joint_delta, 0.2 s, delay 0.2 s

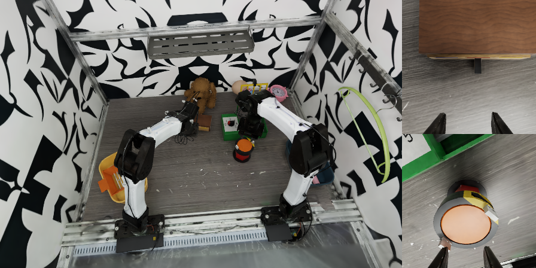R joints 21 102 90 -77 0 47, 309 -180 151, 0 1 -100, -42 -91 0, 34. L joints -35 112 83 -34 -8 -17, 410 78 89, 43 -11 -89, -23 -97 1, 43. Camera -181 50 940, 56 -3 -83, -8 -100 -2

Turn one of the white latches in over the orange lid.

R483497543453502324494 L489322361436499486523
